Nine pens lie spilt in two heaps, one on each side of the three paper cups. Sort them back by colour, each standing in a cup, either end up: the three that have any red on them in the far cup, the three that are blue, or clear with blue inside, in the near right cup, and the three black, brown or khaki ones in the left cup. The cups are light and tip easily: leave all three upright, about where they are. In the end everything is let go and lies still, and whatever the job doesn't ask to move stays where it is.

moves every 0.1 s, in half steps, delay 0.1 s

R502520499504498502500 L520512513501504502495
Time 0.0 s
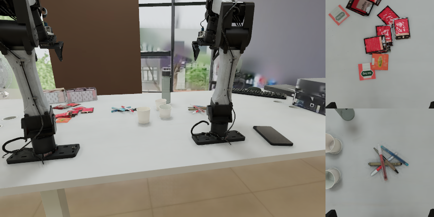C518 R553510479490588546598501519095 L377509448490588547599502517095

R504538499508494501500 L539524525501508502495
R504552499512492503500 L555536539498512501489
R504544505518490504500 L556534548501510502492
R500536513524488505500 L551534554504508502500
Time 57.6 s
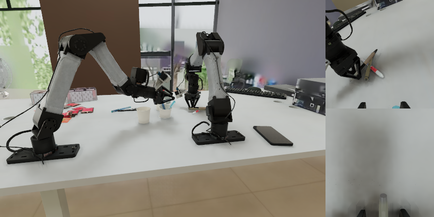C518 R545581505499600499555501583036 L513553465592524530520537409036

R500510500 L464462502506496495500
R500510497500500500464 L448452502503494500500
R500510497500500500464 L441430502504494505500
R499510496500500500485 L441428515502490513500
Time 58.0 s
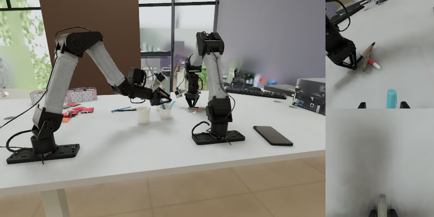C518 R545581505499600499555501583008 L507552464591528530520535409036

R502504496500500500494 L441448522499488521500
R500474500503500500494 L433478534491488532500
R500444503506500501494 L425490547486488538500
R499442506507500500494 L439488542490490530500
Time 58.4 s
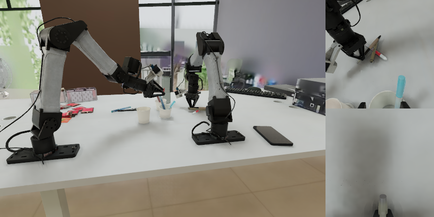C518 R545581505499600499555501583008 L499548468585542532518534408036

R488424501510498503494 L434488542489492528500
R477408500512498506494 L433494541487494530500
R472402499514498509494 L431492548487494530500
R463402488513500510494 L422496552486494531500
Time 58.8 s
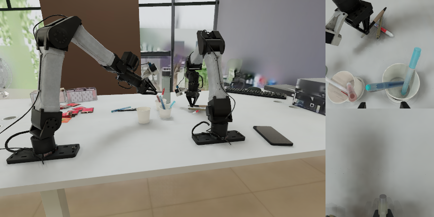C518 R544575504498600500555501584008 L489547475577556532517530406036

R458410474511500512494 L418514545483494533500
R458418464508502511494 L419528536478496534500
R454418460508504511494 L415532534477496535500
R449420453507504512494 L413528538478494537500
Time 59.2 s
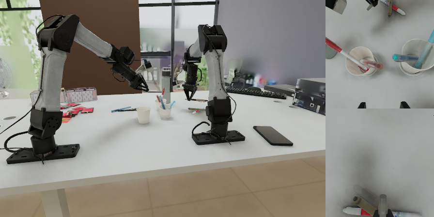C518 R538566501493600504554500584008 L478548482566569528516523404036

R449424453507504512494 L415522537482494536500
R446422453507504512494 L412524537481494537500
R444420450508506511494 L409526536479494539500
R449426453507506510494 L417524533482494536500
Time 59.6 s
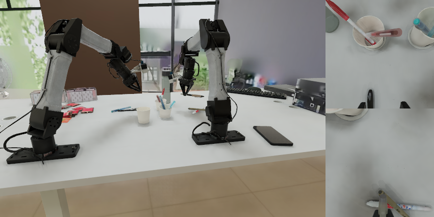C518 R532558495489599506554500584008 L468549489555580523515518403036

R449422456508506511494 L424526525481494535500
R450418460511508512494 L432524516481494535500
R448412464512508513494 L437522520483494533500
R442406464515508513494 L439524516483494531500
